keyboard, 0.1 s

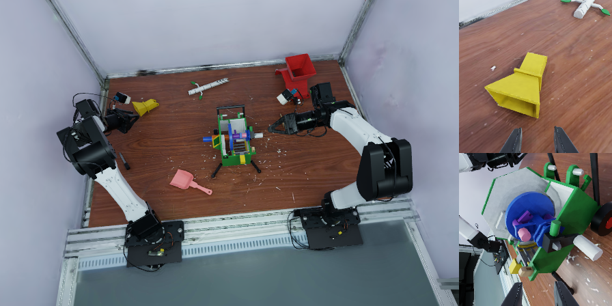R 133 760 485, -89 45 3, 40 77 50, 25. L -416 882 635, 44 56 70, 84 3 -55, 26. Camera 936, -2 89 46, 100 2 0

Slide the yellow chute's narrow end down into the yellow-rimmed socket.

L> d3 f3 w4 x1
